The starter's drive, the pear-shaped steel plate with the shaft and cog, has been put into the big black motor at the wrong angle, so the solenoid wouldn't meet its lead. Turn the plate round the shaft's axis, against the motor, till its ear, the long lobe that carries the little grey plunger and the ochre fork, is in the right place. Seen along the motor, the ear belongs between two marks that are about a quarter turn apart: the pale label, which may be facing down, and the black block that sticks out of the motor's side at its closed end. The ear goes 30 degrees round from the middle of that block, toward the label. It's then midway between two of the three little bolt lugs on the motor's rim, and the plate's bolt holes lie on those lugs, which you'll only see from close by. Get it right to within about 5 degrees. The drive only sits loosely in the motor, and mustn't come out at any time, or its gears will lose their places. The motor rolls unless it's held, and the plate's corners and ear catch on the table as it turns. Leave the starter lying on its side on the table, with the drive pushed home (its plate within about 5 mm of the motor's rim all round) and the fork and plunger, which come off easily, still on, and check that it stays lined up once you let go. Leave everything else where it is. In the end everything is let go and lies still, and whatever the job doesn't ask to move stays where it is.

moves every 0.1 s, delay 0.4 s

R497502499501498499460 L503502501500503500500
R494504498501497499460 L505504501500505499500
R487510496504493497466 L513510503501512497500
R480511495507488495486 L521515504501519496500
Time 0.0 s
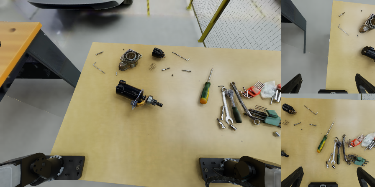C566 R589537289502589545600500496093 L410538293503590544600496501093

R476512494510486493493 L527517505503525495500
R476510496512485493500 L531514506505527494500
R477510499512485493500 L533512507506529494500
R478511501512486493500 L534511507507529493500
R477511502512486493500 L534511506507530493500
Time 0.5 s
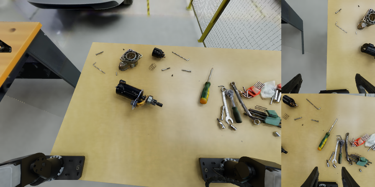C566 R584544286500590544600498504041 L413543293509591542599494492093

R477512502512486493500 L533514506506530493500
R477511502513486493500 L534514506505530493500
R477511502513486493500 L534517507504530492500
R477512501513486493500 L534518506504530492500
R477512502513487494500 L533519505504529492500
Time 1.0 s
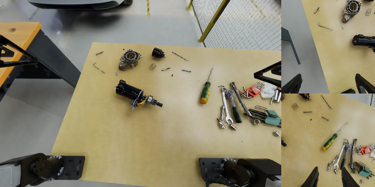C566 R573552282496586551596490525041 L423551295527588538591488461093

R477512502512487494500 L533518504504529492500
R477512502512488494500 L534518504504529491500
R476512502513488495500 L533518503504529491500
R476512502513488495500 L533519502504529491500
R476512502513488496500 L533519502503529491500
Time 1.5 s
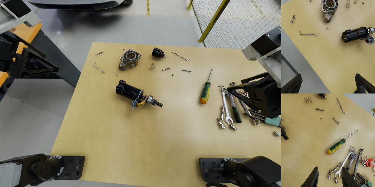C566 R563562278491582557587479544041 L433559298544585528573484433093

R476511503513488496500 L533519501503529490500
R475512502513488496500 L533519500503529490500
R474512502513488496500 L532517501503529490500
R473512502513488497500 L532515501503529490500
R473512502513488497500 L532513502504528489500
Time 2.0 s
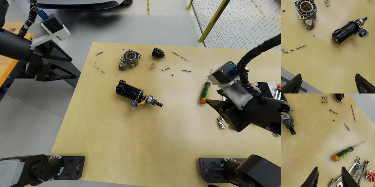C566 R552572275485578561574468559041 L443569301556582512545482413093

R473512503513488498500 L532513500503528489500
R472512503513488498500 L531513498502527489500
R471512502513488498500 L531514498501527490500
R471512502512488498500 L529513496500526490500
R477505504510492500500 L522506494499520491500
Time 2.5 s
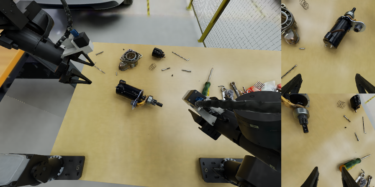C566 R543582271479574564558457569041 L453580303562578493511483402093

R480500506510493502500 L519503492497516492500
R481499505509494503500 L516501491496514492500
R482500503509494503500 L517501492496513493500
R484501502507495501500 L515502490495512493500
R486498503506496502500 L513499489494510494500
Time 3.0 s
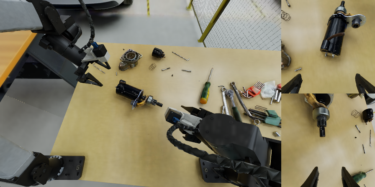C566 R534592269473571565541447574041 L462589306562575477480487403093

R487497504506497502500 L512498490494508494500
R489498503506497502500 L511497490494507495500
R489500502505497502500 L511498489494507495500
R490500502505497502500 L511498489493506495500
R491497503504497502500 L510497490493505496500
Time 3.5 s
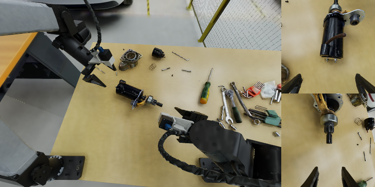C566 R530595268469568566534443575041 L466593307561574470466490407093

R493495503504498502500 L508495489493503496500
R494494503503499503500 L506493489493502496500
R495495503503500503500 L505492489493501496500
R496495502502500502500 L505492489493501497500
R496496502 L505492489492500497500
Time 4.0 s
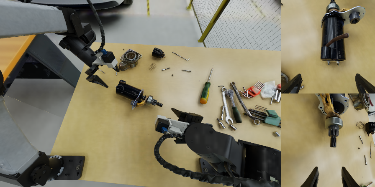C566 R528597268467567567530441575041 L468595307559573466459491409093

R497496502 L505493490493500497500
R498497502 L503495492494500498500
R498497501 L502497494496500499500
R499498501 L501498497
hold
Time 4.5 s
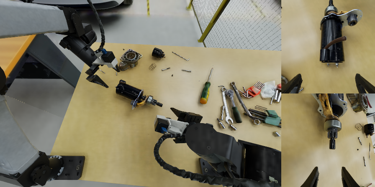C566 R527597268466566567531440574041 L469594306560571464457490410093

hold
hold
hold
hold
hold
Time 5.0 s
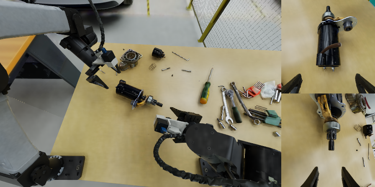C566 R526596269465565568531440573041 L470593304561568460457487411093

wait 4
R496500504 L505503498
R493501509 L510504495
R488506517 L518512489
R483508523501500503500 L523519485501499501500
R483505517501499504500 L518513490
R481503515502498506500 L517509496504498499500
R481500515502497507500 L516505500506497498500
R483503516502498505500 L515506498505497498500
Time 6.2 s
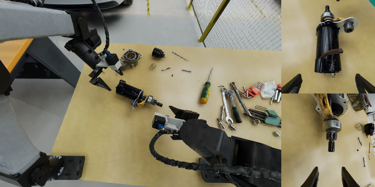C566 R526599272469567568530439573041 L473597301560568458456485412093

R485501512501498505500 L512503498504498498500
R486499509501498505500 L512501500504498498500
R488498508501498505500 L510500501504498498500
R490500507501498504500 L508501499503498498500
R491502506500498503500 L508500498503498498500
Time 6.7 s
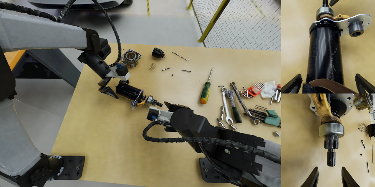C566 R523604277470566569531439573041 L479604296558569457456483412093

R491502505500498503500 L508499498503498498500
R492500504500498502500 L506497500503498498500
R493499502500498502500 L506496500503499498500
R495498501500498502500 L506496500503499497500
R496499500 L505496499503499497500
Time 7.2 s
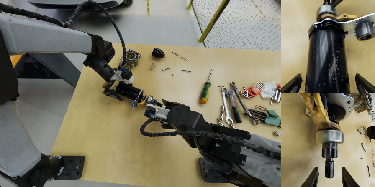C566 R521605280468565569532438572041 L482607295558570458456484412093

R496500500499498502490 L504496499502499498490
R497500499499498502490 L503494501502498498490
R497500499499499501481 L502493501502498498481
R498501499499499501481 L502493501502499498481
R499501499499500500483 L502493501502499498481
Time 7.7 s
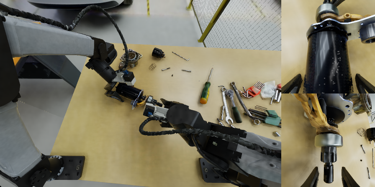C566 R520605281468564570532438572039 L484609295558570459456485411091

R499500500499500500488 L501493501502499498481
R500500500500500500489 L501494500502499498481
R500500500500500500494 L501494500501500499481
R500500501500500500494 L501494501500500499490
R500500501500500500494 L501494500500500499490
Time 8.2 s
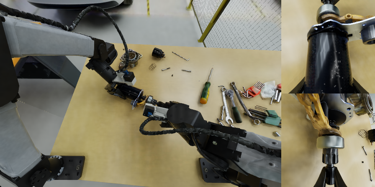C566 R519605281466564569532439573015 L484609295559570460457485411063

L501494501500500499490
L501494500
L501494500
L501494500
L501494501
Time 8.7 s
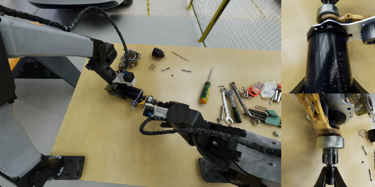C566 R519605281466564569532439573015 L484609295559570461457487411063

L501495500
L501495501
L501495501
L501495501
L501495501
L501495501
L502495501
L502495501
L502495501
L502496501
L503496501
R500502498497498500490 L502498501500499499490
R498504496495496500490 L502501501
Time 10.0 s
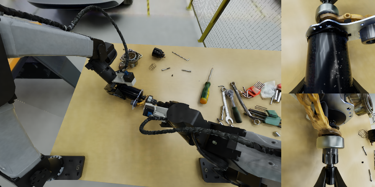C566 R519605281466564569532439573015 L484609294558571461457486411063

R498505495491494502490 L502501503500497500490
R498506494487492503490 L502501504501496499490
R499506493484491504490 L502501504501495499490
R500506492482490504490 L503502504502494499490
R500505492481490504490 L504502503502494498490
R500505491481490504490 L503502503501494498490
R501505490481490503490 L503503503501494497490
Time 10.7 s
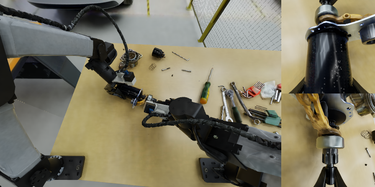C566 R519606282462566564532444576015 L484609295559571461458485410063

R501505490480491503490 L504503503501494497490
R501504491479491503490 L504502503501493496490
R501503491479491502490 L504502503501494495490
R501502490479492502490 L505502503501493494490
R501502490478492502490 L505502503500493494490
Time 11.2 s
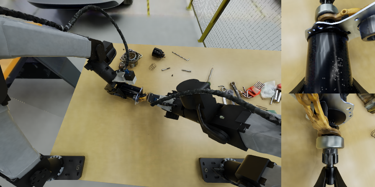C566 R520606285454574549530462587015 L484609296560572465464485408063

R501501490478493502490 L505502503500493493490
R501500490478493502490 L505502503500493493490
R502500490478493502490 L505502503501493493490
R502500490478494502490 L505502503501493493490
R502499490478494502490 L506502504501494493490
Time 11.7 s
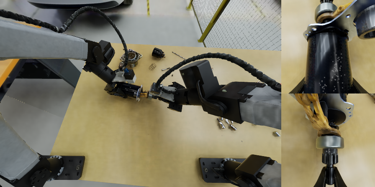C566 R520605288449581530525480595015 L484608297562572470470486405063

R503499490478494502490 L506502504501494493490
R503498490477494502490 L506502504501494493490
R503497490477495502490 L506502504501493492490
R503497490477495501490 L506502504502493493490
R503496490477495501490 L506502505502493493490
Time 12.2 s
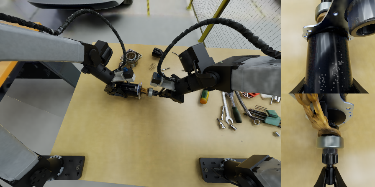C566 R520604292446584507518503598015 L484608297566571475479486403063

R503497492480496501490 L505502504502495493490
R502498493483498501490 L505502504502496494490
R502498493487499501490 L505502502503497494490
R501498494488500501490 L505502502503498494490
R501498494490500501490 L505502501503499494490
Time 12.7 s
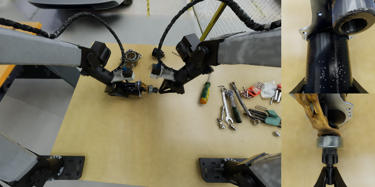C566 R521603295445582487512524596015 L484608298569570481487486402063

R501499496491501501490 L505502501503499494490
R500499498492502501490 L505502500503500494490
R500500500493502501490 L505502500502500495490
R500500499494502501490 L504502500501500496490
R500500498495502501490 L504502501501500497490
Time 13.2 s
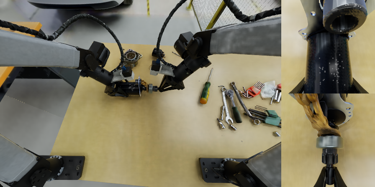C566 R521603297445580478508532594015 L484608298570570483491486401063

R500500498496502501490 L504502501502500497490
R500500498496502501490 L504502501501501497490
R500500498496502501490 L503503500
R500500498496502501490 L503503499
R500500498496502500490 L503502499
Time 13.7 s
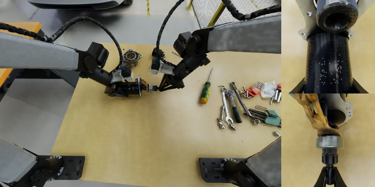C566 R521603297445579475508535593015 L484608298571568485492487401063

R500499498497502500490 L503502499
R500499498498502500490 L502502499
R500499498 L502502499
L502502499
L502502499
